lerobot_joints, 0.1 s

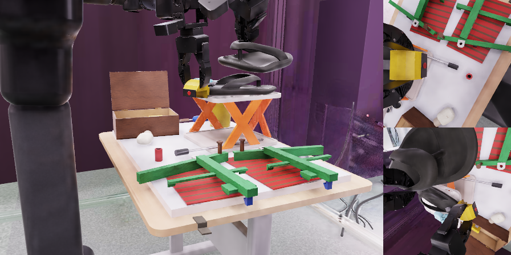R joints -75 -67 57 -101 41 -60 30, 473 -179 344, 38 60 -71, -33 80 50, 6. L joints -95 20 -100 -109 -7 26 -83, 394 -33 215, 10 4 -99, -43 90 -1, 54. Camera 0 -954 336, 37 90 -24, 92 -38 0
{"right_j1.pos": -74.8, "right_j2.pos": -66.9, "right_j3.pos": 57.3, "right_j4.pos": -101.0, "right_j5.pos": 41.4, "right_j6.pos": -60.2, "right_j7.pos": 30.4, "right_grip.pos": 6, "left_j1.pos": -94.8, "left_j2.pos": 19.6, "left_j3.pos": -99.7, "left_j4.pos": -109.2, "left_j5.pos": -6.7, "left_j6.pos": 25.8, "left_j7.pos": -83.3, "left_grip.pos": 57}

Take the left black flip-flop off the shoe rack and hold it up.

{"right_j1.pos": -74.8, "right_j2.pos": -66.9, "right_j3.pos": 57.3, "right_j4.pos": -101.0, "right_j5.pos": 41.4, "right_j6.pos": -60.2, "right_j7.pos": 30.4, "right_grip.pos": 0, "left_j1.pos": -95.4, "left_j2.pos": 21.9, "left_j3.pos": -100.1, "left_j4.pos": -110.0, "left_j5.pos": -7.1, "left_j6.pos": 18.4, "left_j7.pos": -82.4, "left_grip.pos": 14}
